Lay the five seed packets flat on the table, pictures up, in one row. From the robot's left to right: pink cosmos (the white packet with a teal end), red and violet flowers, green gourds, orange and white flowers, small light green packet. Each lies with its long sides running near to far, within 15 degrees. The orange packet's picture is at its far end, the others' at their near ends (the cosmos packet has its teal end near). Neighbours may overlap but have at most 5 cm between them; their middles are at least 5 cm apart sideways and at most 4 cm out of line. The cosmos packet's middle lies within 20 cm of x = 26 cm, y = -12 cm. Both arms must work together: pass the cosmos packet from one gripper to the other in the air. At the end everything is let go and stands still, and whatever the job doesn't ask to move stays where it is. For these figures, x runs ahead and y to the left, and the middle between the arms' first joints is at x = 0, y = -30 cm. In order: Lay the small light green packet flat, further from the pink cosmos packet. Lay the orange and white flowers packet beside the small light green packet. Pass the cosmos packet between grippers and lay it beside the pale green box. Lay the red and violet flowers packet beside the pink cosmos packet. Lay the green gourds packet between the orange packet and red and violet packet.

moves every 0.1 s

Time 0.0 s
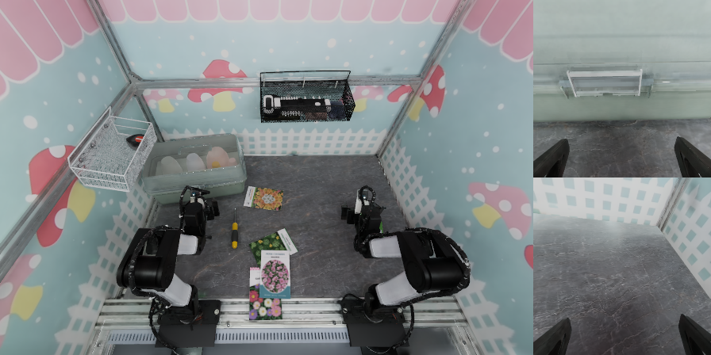C551 R595698377522536591597481484096 L430697380484536592599501517096

R502515492491502501500
R503529483482504502500
R504531475475507504490
R505523472473509505490
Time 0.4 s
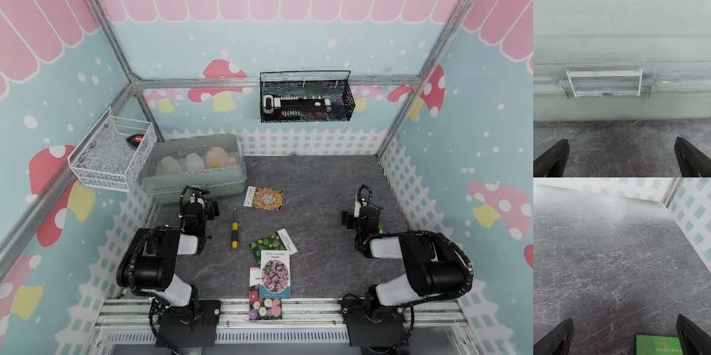C551 R595705373523551583597481485089 L430697380484536592599501517096

R504509472472512505482
R504505470469514504487
R505504464464517502477
R508505456460520499483
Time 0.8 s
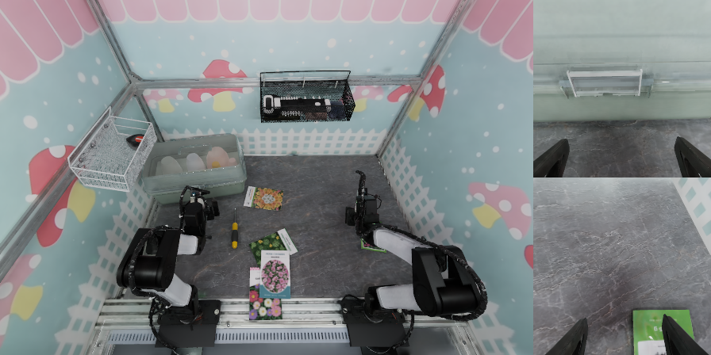C551 R595702369528570566596481479062 L430697380484536592599501517096

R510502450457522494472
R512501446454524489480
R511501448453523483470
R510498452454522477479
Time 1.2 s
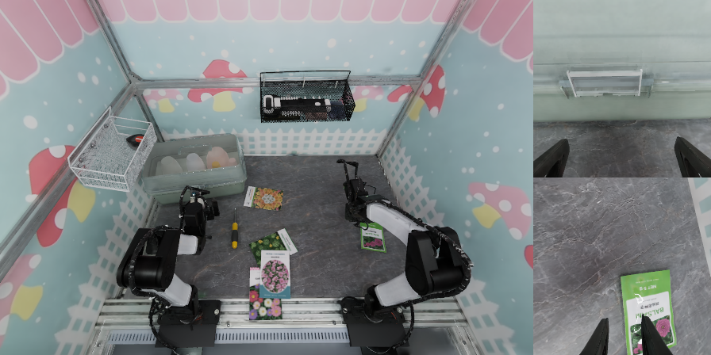C551 R594700363542586529589465471023 L430697380484536592599501517096

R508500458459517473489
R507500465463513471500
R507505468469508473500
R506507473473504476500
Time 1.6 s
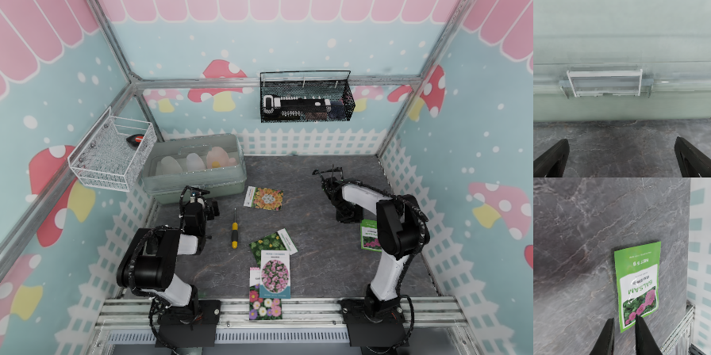C551 R592705359559580499578442477018 L430697380484536592599501517096

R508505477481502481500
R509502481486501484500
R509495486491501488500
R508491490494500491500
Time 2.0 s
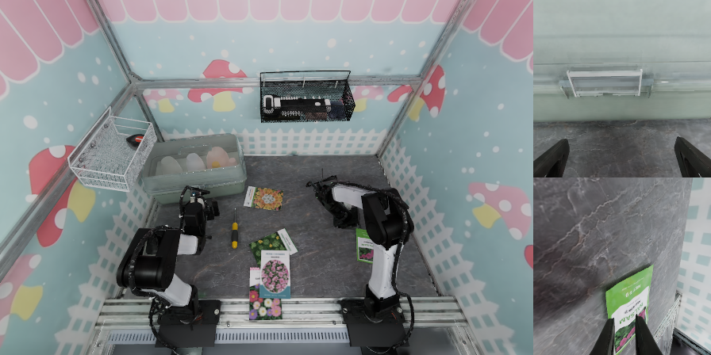C551 R592710355568572487570431483018 L430697380484536592599501517096

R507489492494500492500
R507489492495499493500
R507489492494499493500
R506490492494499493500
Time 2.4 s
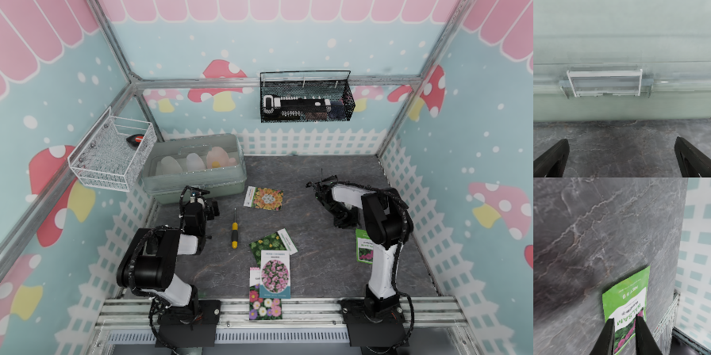C551 R593709355570571487569429483018 L430697380484536592599501517096

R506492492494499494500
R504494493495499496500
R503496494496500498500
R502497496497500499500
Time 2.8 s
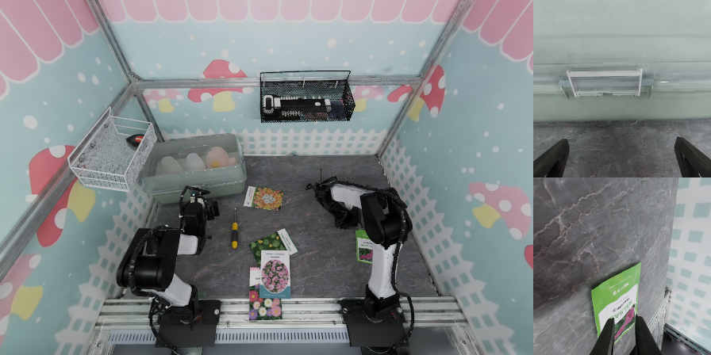C551 R594707354572567485566426486018 L430697380484536592599501517096

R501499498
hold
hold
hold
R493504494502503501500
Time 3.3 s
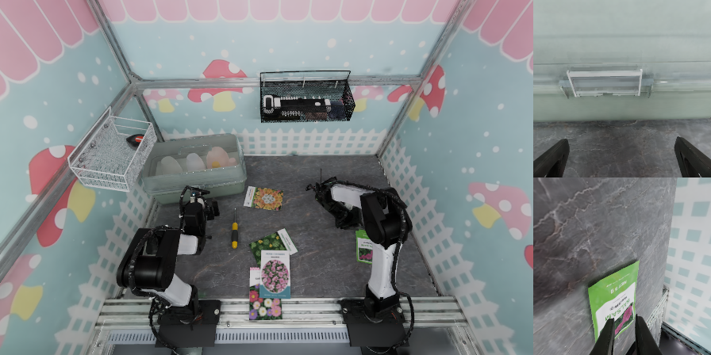C551 R594707353573567484565425487018 L430697380484536592599501517096

R487508488503505502500
R477512481502502502500
R472516475499499502500
R483520477
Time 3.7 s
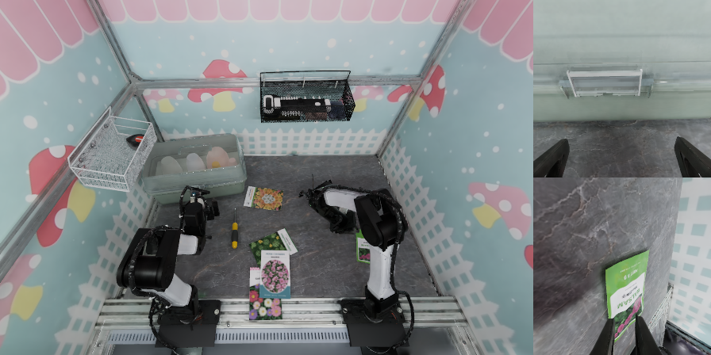C551 R588709349574566487565425488018 L430697380484536592599501517096

R496521484499502502500
R505523489499504502500
R507523493500504502500
R504521495501503502500
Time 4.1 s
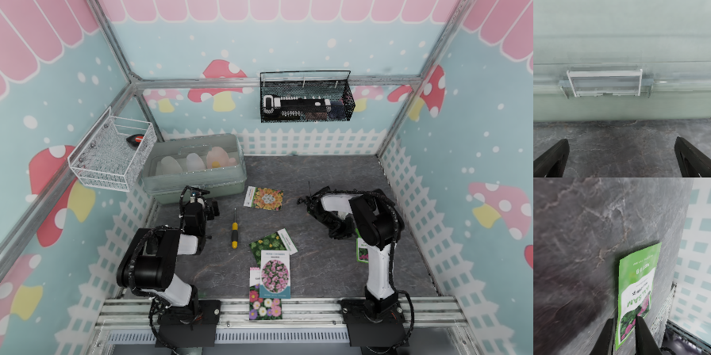C551 R588713346574565486564424489018 L430697380484536592599501517096

R502518497501502502500
R502516498501502503500
R502515498501502502500
R506513496501502502500
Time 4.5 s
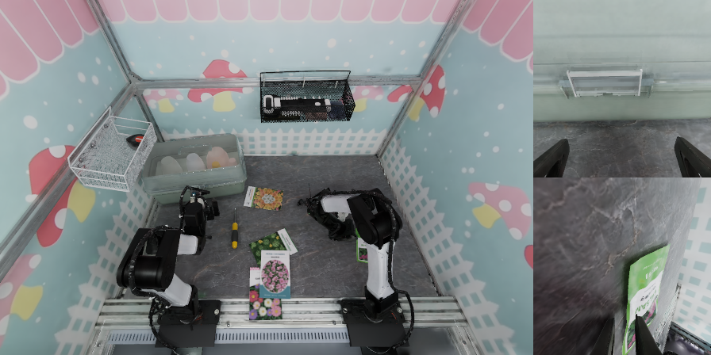C551 R589716346574565486564424488018 L430697380484536592599501517096

R509513495
R512513495500502503500
R512513495501502504500
R509515496502502506500
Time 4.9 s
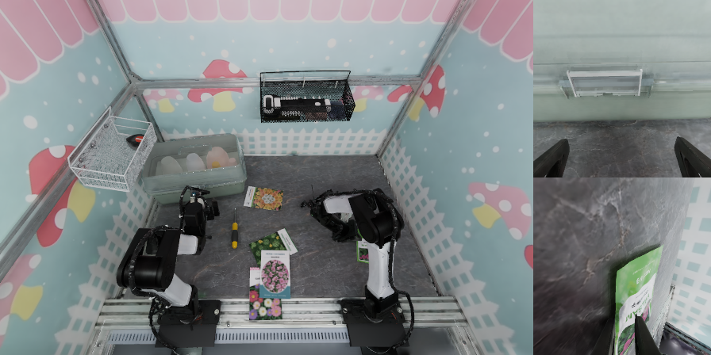C551 R593716344577562485561421491017 L430697380484536592599501517096

R506517497502502507500
R501519500503503508492
R497521501504503508492
R494522501504503508486
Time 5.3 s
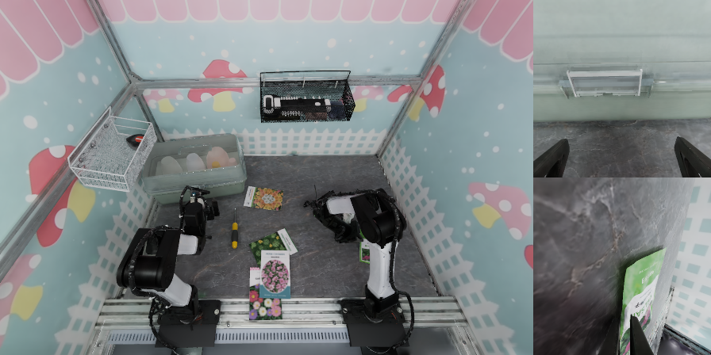C551 R595718344577562485561422490005 L430697380484536592599501517096

R493522500503503507491
R494519499502503506500
R494519499502503507500
R494512496500503507500
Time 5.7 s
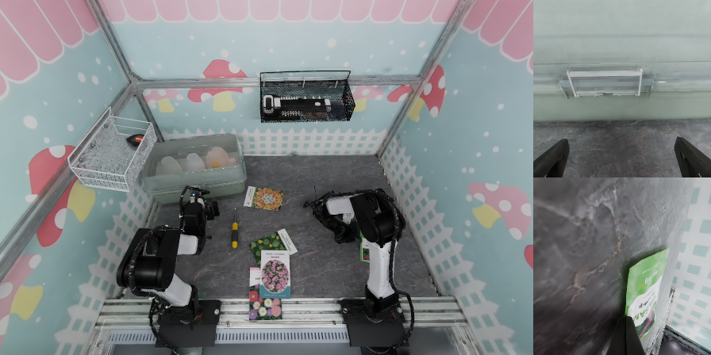C551 R596718344578561486560421490000 L430697380484536592599501517096

R495505493499503506500
R495494493499503506500
R495483493498503506500
R494475496501503507500
R493468502504502507500
R495471502503502506500
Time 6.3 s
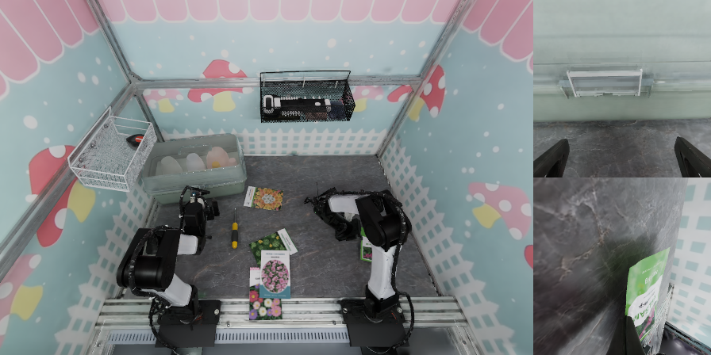C551 R594713344575564485563423488000 L430697380484536592599501517096

R497476499501501504500
R499485495499501503500
R499491494498501503500
R499493496499501503500
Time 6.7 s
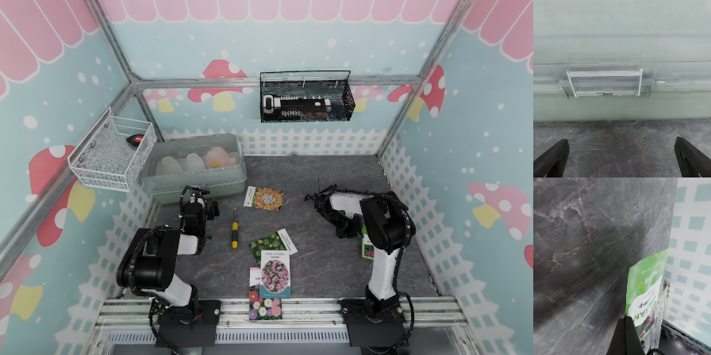C551 R594709345575565485564424488000 L430697380484536592599501517096

R498494497500501504500
R498495498501501504500
R498495498501501504500
R499496499501501503500
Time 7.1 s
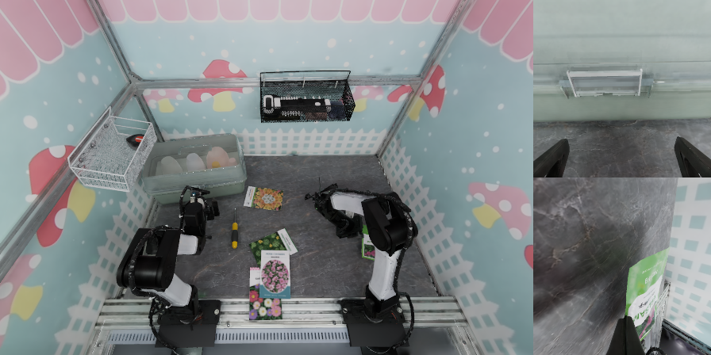C551 R594708345574566485565425488000 L430697380484536592599501517096

R500498499
hold
hold
hold
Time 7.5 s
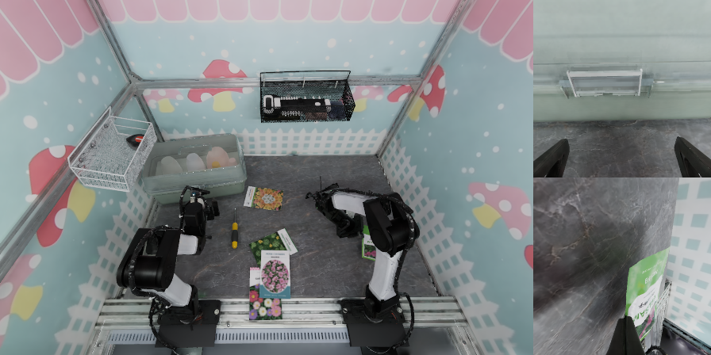C551 R594707344572567484566426487000 L430697380484536592599501517096

hold
R502497511499491500500
R505493523499483500500
R511492539500478500500
R518493553502476499500
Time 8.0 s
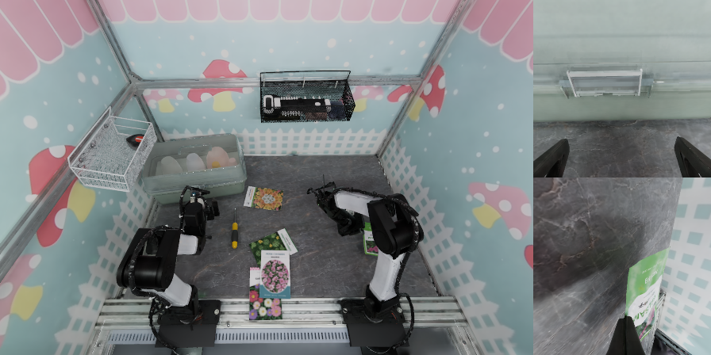C551 R595706349572569491569427498000 L430697380484536592599501517096

R522500570503478498500
R522505584505480498500
R519514589506484497500
R517524585505487496500
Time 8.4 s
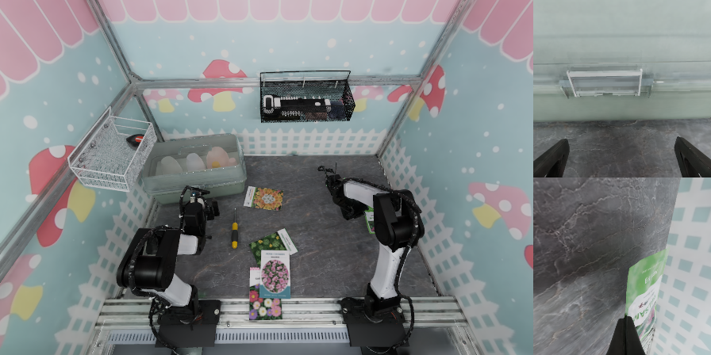C551 R602705368571570504570429505000 L430697380484536592599501517096

R514532563502490496500
R511534545500493496500
R507529528501495496500
R504525520502497497500
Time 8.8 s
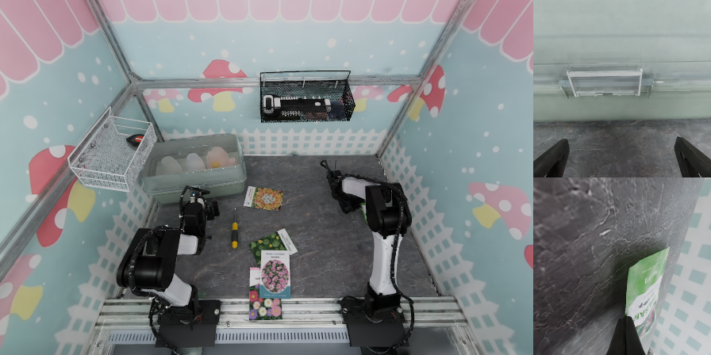C551 R605715382571570507569428512000 L430697380484536592599501517096

R502516514503498497500
R502511511504499497500
R502508510503499498514
R502506509503500497509
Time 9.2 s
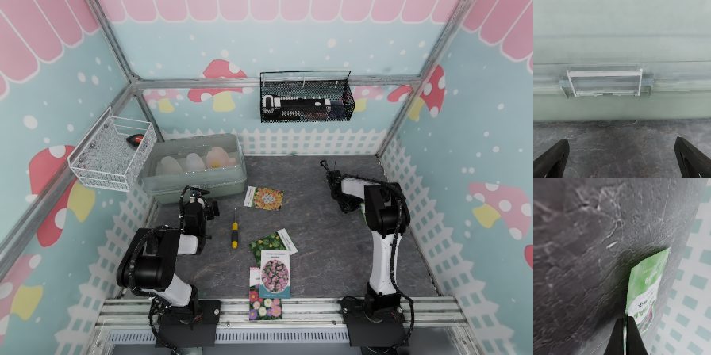C551 R605716383572569509568428512006 L430697380484536592599501517096

R501506508502500497509
R499505508503500497500
R499505507502500497500
R499506506502500497500
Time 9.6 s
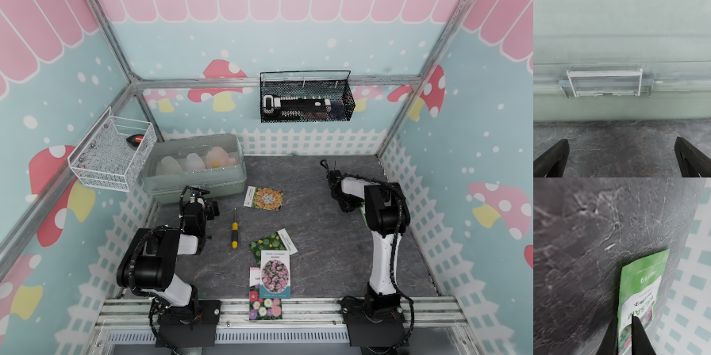C551 R605716384572569509568428512011 L430697380484536592599501517096

R500506506502500498500
R500507506502500498500
R500507506502500498500
R499507506502500498500
R500506506502500498500
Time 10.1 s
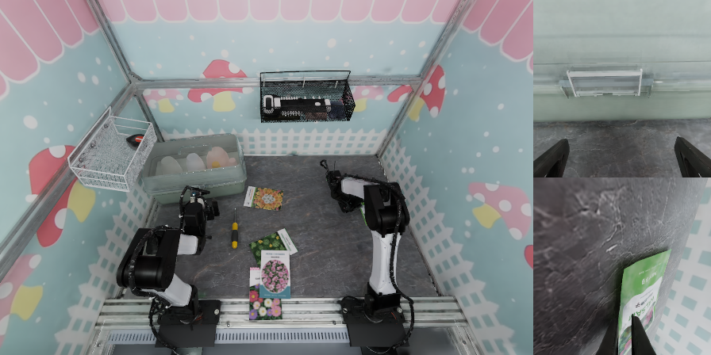C551 R605717384572569509568427513011 L430697380484536592599501517096

R501504505503501498500
R501501504503501499500
R500502503
R499501502
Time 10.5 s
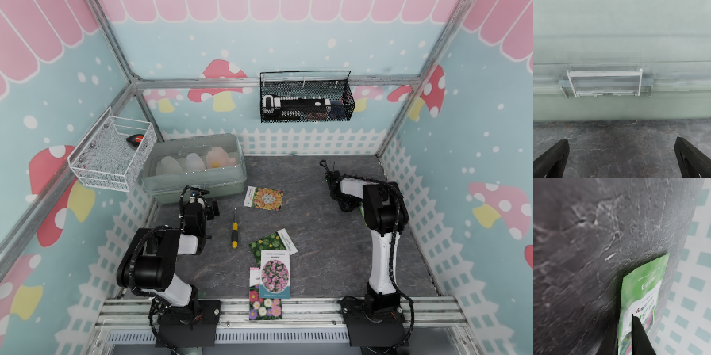C551 R606717385573567510566426510011 L430697380484536592599501517096

R499501500
hold
R499501499
R499501499
R499501499
R499501499
R499501499
R499501499
R499501499
R495497496502503501500
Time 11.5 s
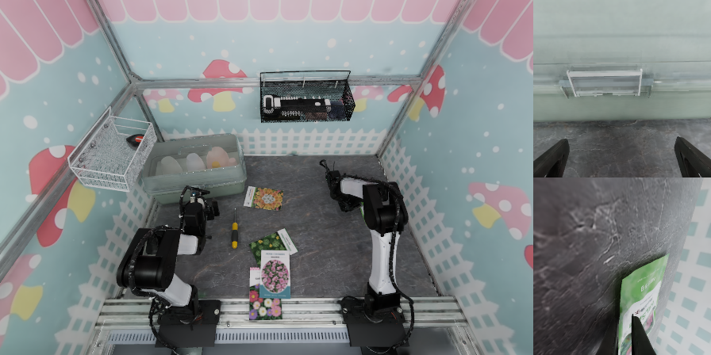C551 R606717385573567510567426509011 L430697380484536592599501517096

R492492494505506503500
R475482497516510507500
R459473501526513511500
R437466503537515517500
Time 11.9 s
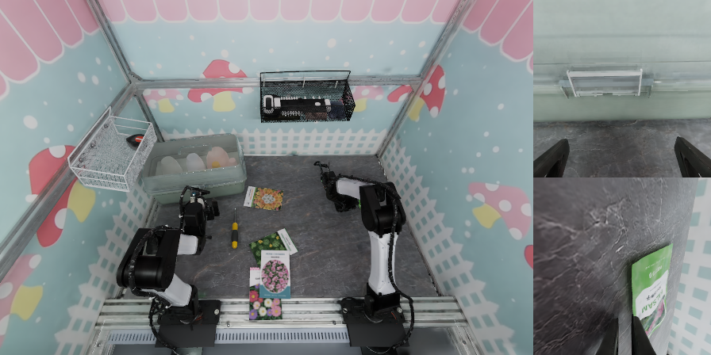C551 R598716385571569513570429494011 L430697380484536592599501517096

R423460504545516522500
R417463501547518528500
R416471498546520533500
R418479498543521538500
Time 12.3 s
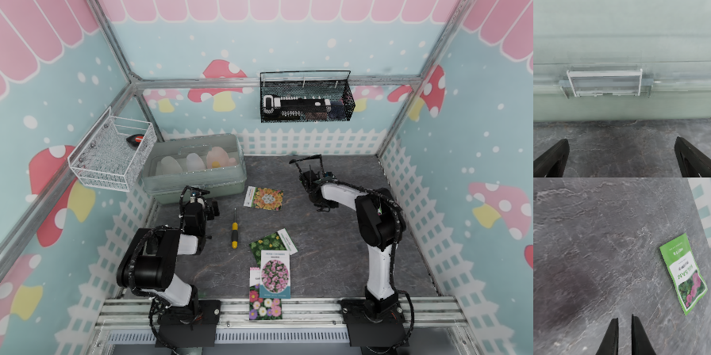C551 R573707385558574534581453464011 L430697380484536592599501517096

R417483499541522542500
R416484500538522546505
R414482502536521550505
R413482502531520553500
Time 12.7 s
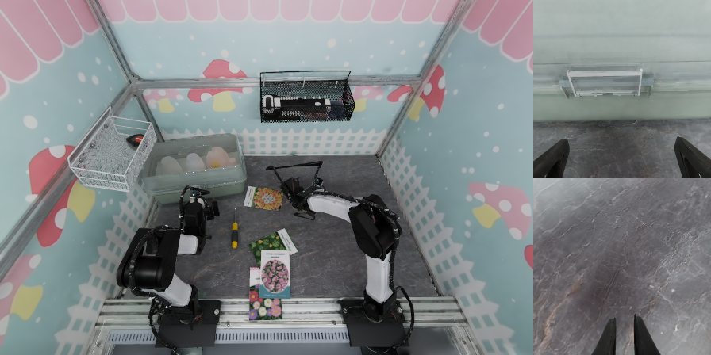C551 R543706382533577554580508440016 L430697380484536592599501517096

R412482501528519556500
R412483501522517557500
R413485499518515557500
R420490499512512553500
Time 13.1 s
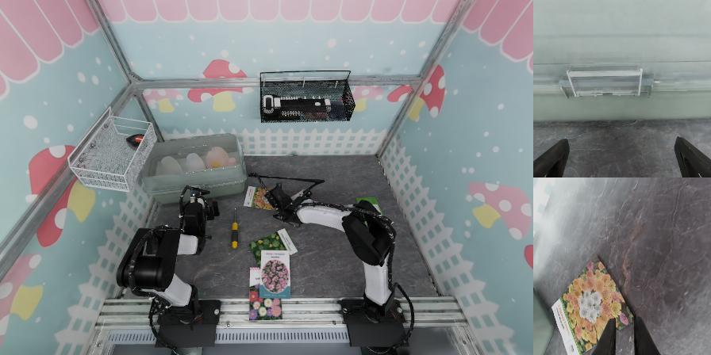C551 R519705381507575566558551436016 L430697380484536592599501517096

R427497498507510548500
R444510497502507535500
R458517495500504526500
R472513498500503518500
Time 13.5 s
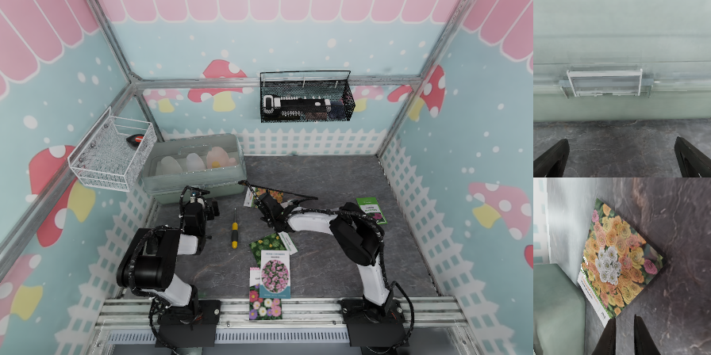C551 R500710378484571568529569434016 L430697380484536592599501517096

R481507501501502514500
R489501502502501509500
R493498502502500506500
R496498501502500504500
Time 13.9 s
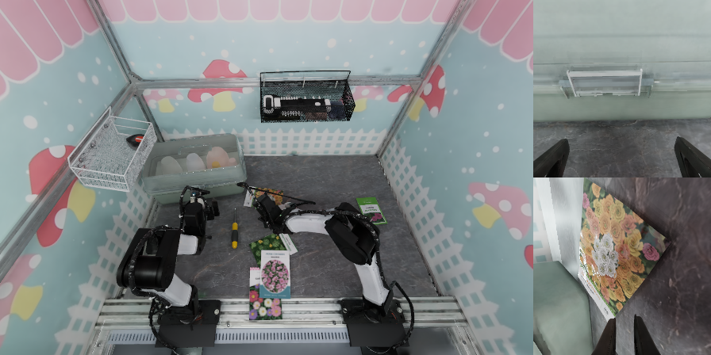C551 R497711378480570569521572433016 L430697380484536592599501517096

R497499500502499502500
R498499500
hold
hold
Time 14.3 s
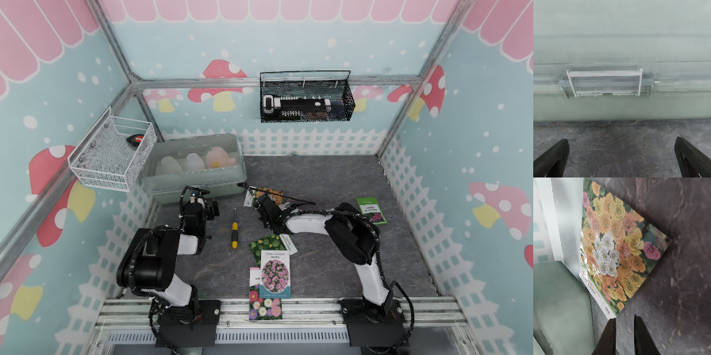C551 R497711379479569569520572434016 L430697380484536592599501517096

R498499499
R498498500
R499498500
hold
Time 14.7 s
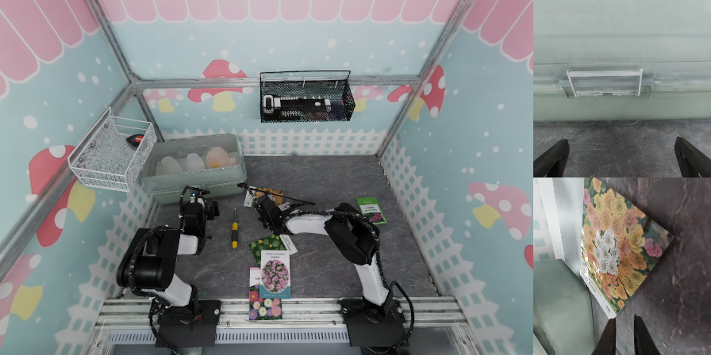C551 R496711378478568570521573435016 L430697380484536592599501517096

hold
hold
R504505501
R506510502
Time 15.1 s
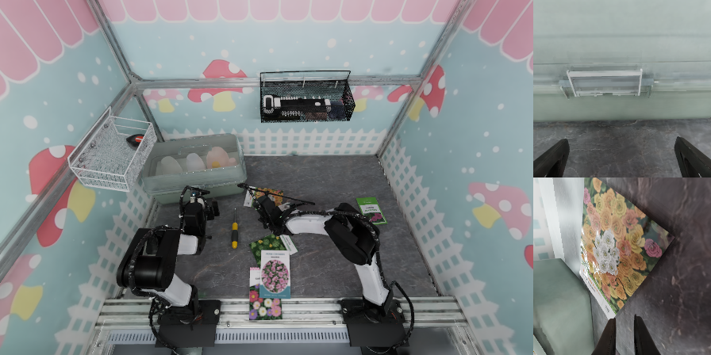C551 R496711378478568569521573435016 L430697380484536592599501517096

R508513503
R507513505
R505513505
R505513506
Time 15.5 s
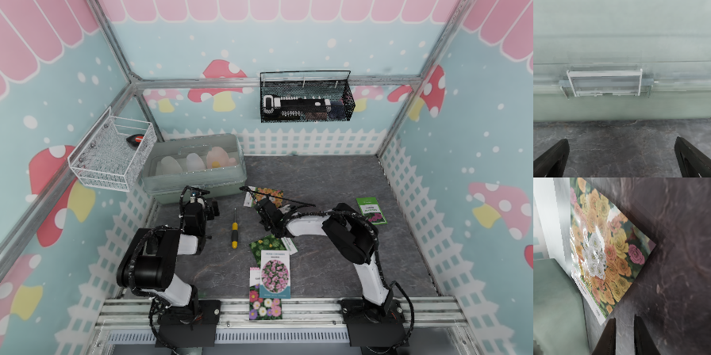C551 R497715378477569569522573435016 L430697380484536592599501517096

R504512506
R504511507
R507509512
R510507517
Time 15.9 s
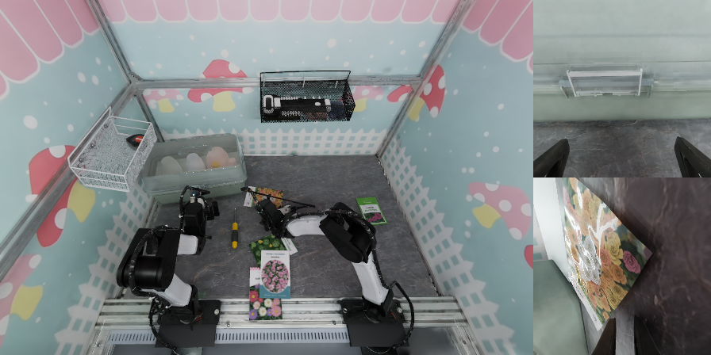C551 R497717379476568570522574436016 L430697380484536592599501517096

R514507520
R515507521
R514507521
R513507521
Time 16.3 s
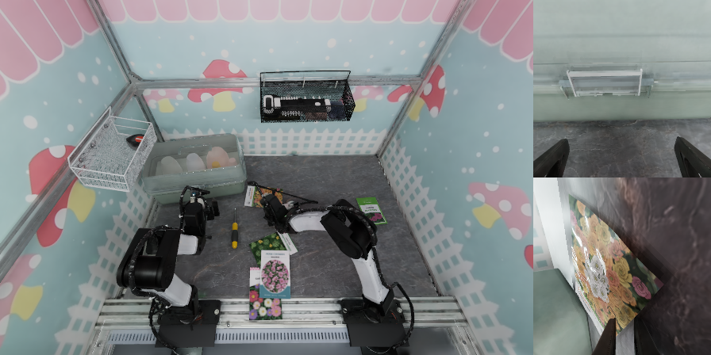C551 R501717385477567571520574436016 L430697380484536592599501517096

R513508521
R513508520
R513508520
R513508519497500499500
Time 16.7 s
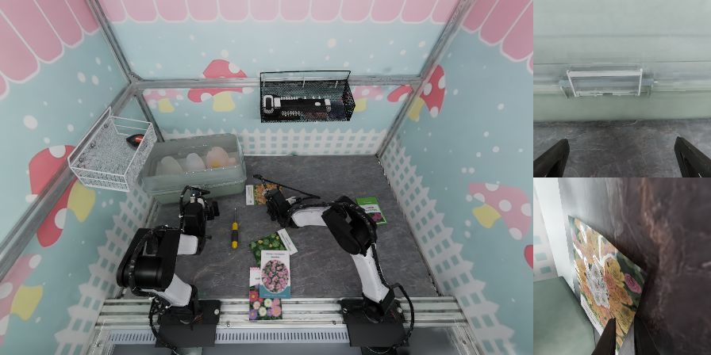C551 R504717391476566571520575437016 L430697380484536592599501517096

R510508516497500498500
R506508512497500498500
R502510509497500498500
R501512508497500498500
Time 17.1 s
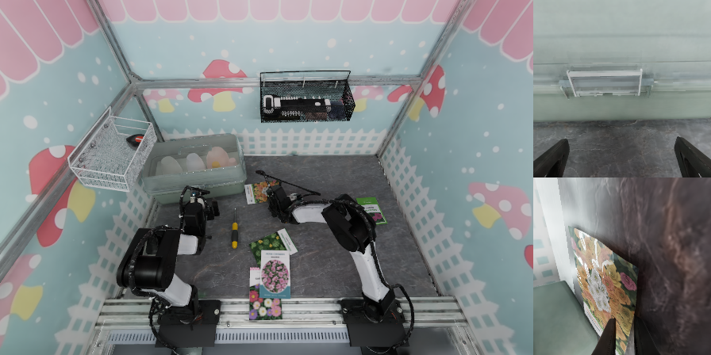C551 R504717395476566571520575437016 L430697380484536592599501517096

R503515505497500498493
R505518502497501498493
R507518500497501498487
R507518499497501498491
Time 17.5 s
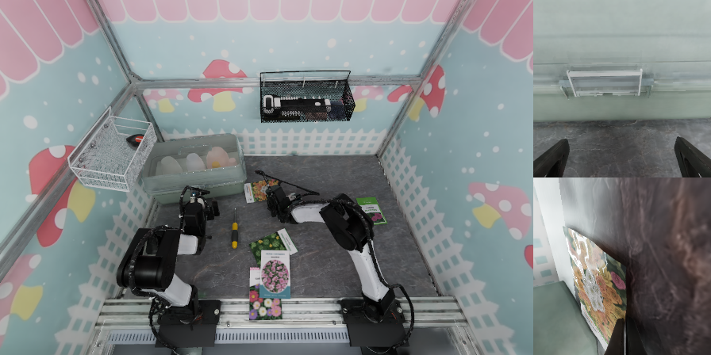C551 R504718396475566571520575437001 L430697380484536592599501517096

R507516499497501498500
R507516498496501498500
R509513496495501497500
R510511494494501496499
R510500494494501496500
R510489494494501496500
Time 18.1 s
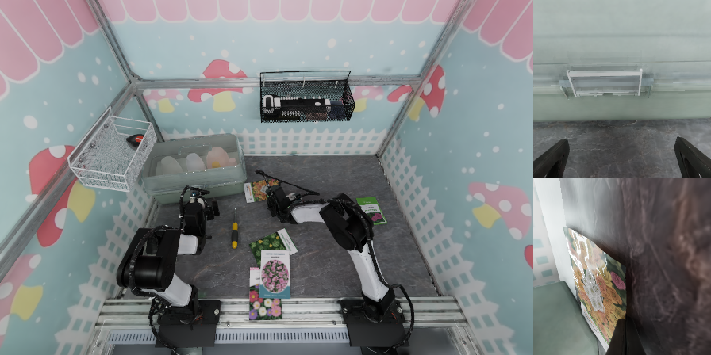C551 R504718396475566571520576438001 L430697380484536592599501517096

R508475497495501497500
R506462500497501499500
R504462502
R502461505
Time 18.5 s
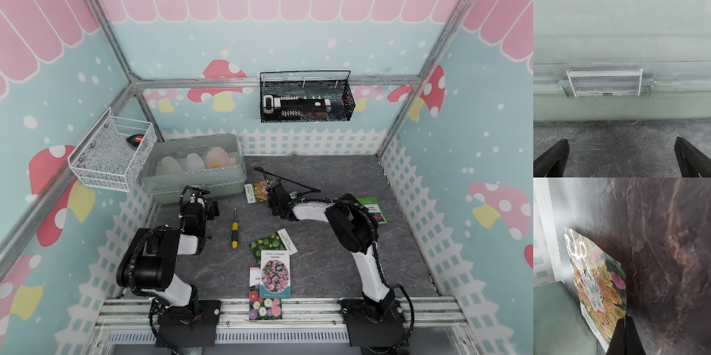C551 R505714394478570567523571433001 L430697380484536592599501517096

R501467506502501502500
R501474506502501502500
R502477506502501502500
R501477507503501503500
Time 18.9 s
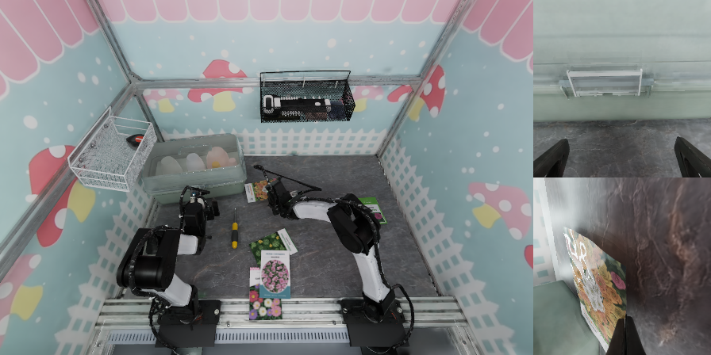C551 R506713394478571567524570433001 L430697380484536592599501517096

R500476508503501503500
R500476508504502503500
R500477508504501503500
R500483506503501503500
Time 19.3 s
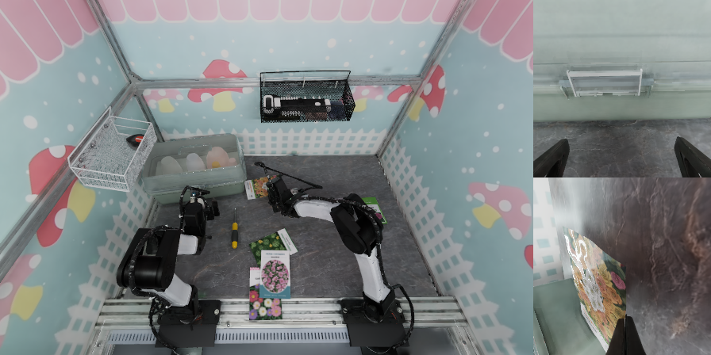C551 R505708395478570568522572434001 L430697380484536592599501517096

R500493503
R500500501
R500503500
R500503499
R500503499
R500503499
R500503500
R500503499
R499503499
R500503499
R500503499
R497499497500492500500
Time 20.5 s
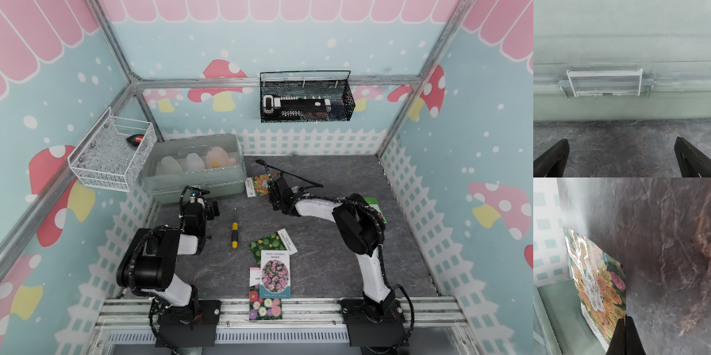C551 R506706396477568569521573435000 L430697380484536592599501517096

R494494495501483500500
R510493488500473500500
R524489481500465500500
R546485476500460500500
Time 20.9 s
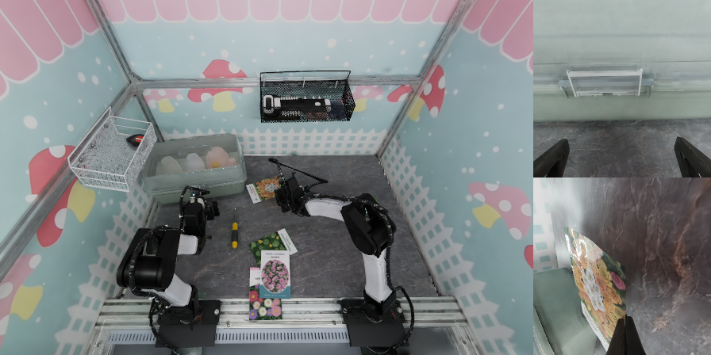C551 R511708393467571562532570436000 L430697380484536592599501517096

R559483476501458501500
R568488473501456501500
R570494468500455501500
R567499465499456501500
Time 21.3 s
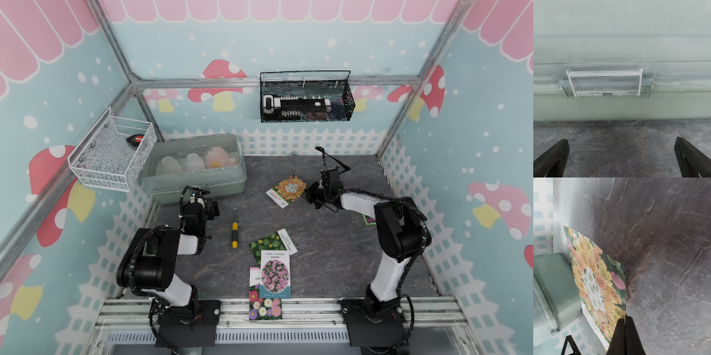C551 R541703390447571546551570451000 L430697380484536592599501517096

R564500463499457503500
R556498465499459504500
R550495471500461506500
R544502470498462506500
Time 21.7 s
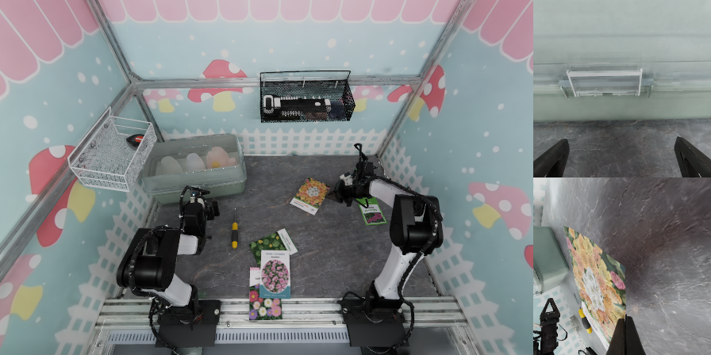C551 R566700388436571530564571470000 L430697380484536592599501517096

R542508465495464506500
R542511467495466507500
R544510471496467507500
R544518481497472507500
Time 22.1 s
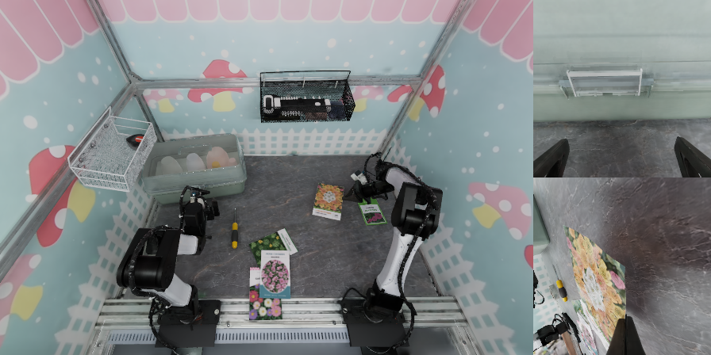C551 R585704388431571512571570491000 L430697380484536592599501517096

R543525487498477507500
R529531484495483506500
R517532481493487506500
R502524479492491506500
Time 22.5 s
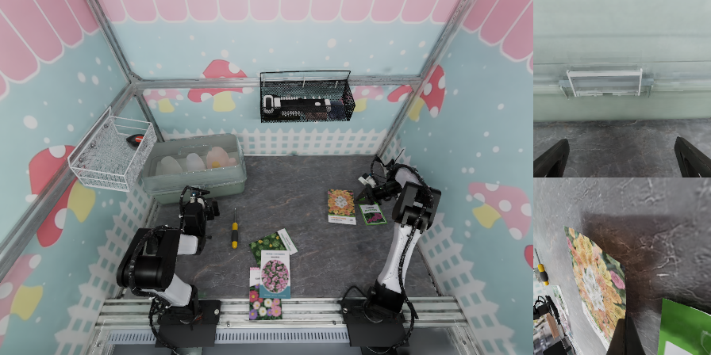C551 R598713389429571505571571501000 L430697380484536592599501517096

R496517483493493506500
R493509486494495506500
R493507489495497505500
R493505489495498504514
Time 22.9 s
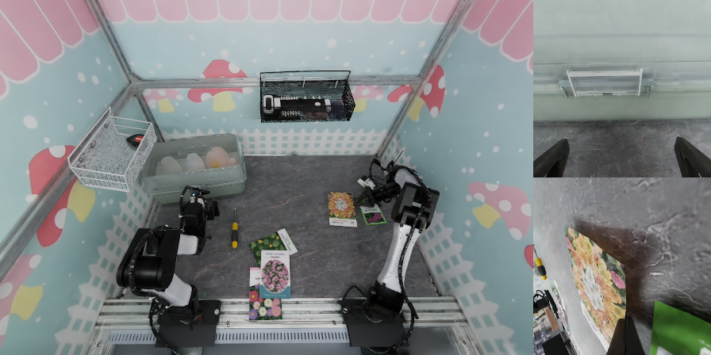C551 R599716387428570501570572503001 L430697380484536592599501517096

R492504489494498504509
R494503489494498504508
R496502488494498505500
R496501489494499505500
